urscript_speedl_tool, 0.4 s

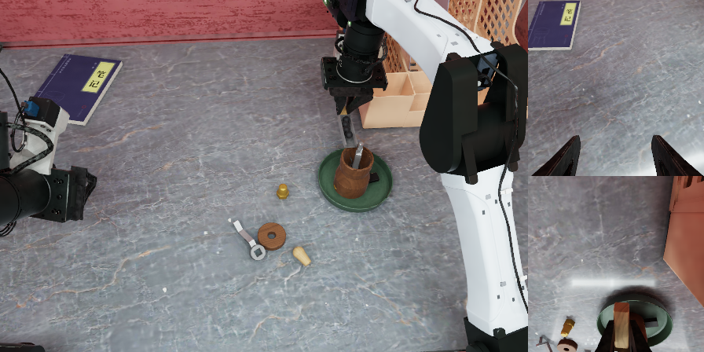R 141 621 568, -6 100 -2, 100 6 3, 12. L -275 550 368, 14 72 67, 98 0 -20, 64. Camera 714, 0 83 56, 100 0 0

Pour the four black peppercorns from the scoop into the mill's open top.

speedl(in_tool([0.000, -0.001, 0.000, 0.01, 0.00, 0.00]), a=5) # right
rq_move(255) # right
speedl(in_tool([0.000, 0.000, 0.000, 0.00, 0.00, 0.00]), a=5) # left
rq_move(81) # left
